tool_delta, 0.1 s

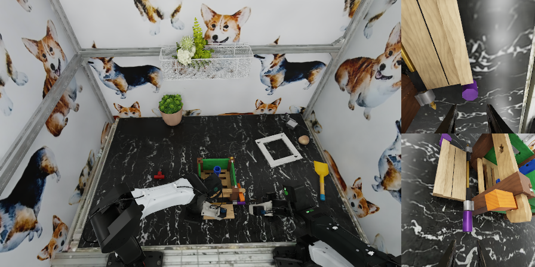R 199 827 318, -75 57 33, -2 -52 86, 26. L -30 835 280, -1 100 -1, -16 -1 -99, 36. Camera 891, -1 76 64, 100 1 0

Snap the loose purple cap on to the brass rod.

R500500500500500500499 L501498519501501501500
